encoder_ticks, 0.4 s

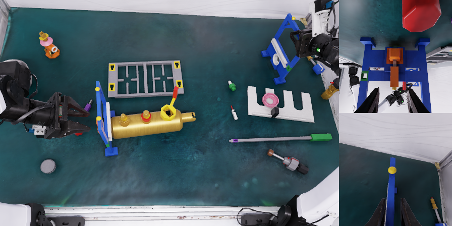R joints -18 108 77 -4 -26 -19, 526 -400 168, 84 18 -51, 21 -98 0, 23. L joints 7 89 53 -53 48 -91, 265 213 105, 11 -74 -66, 99 15 0, 37. Camera -14 21 724, 44 -5 -90, -2 -100 5
1847,3282,2927,2008,1756,1835,23,2131,3064,2647,1449,2598,1008,37

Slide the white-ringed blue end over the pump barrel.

1855,3283,2945,2007,1769,1846,15,2131,3064,2646,1449,2598,1008,38
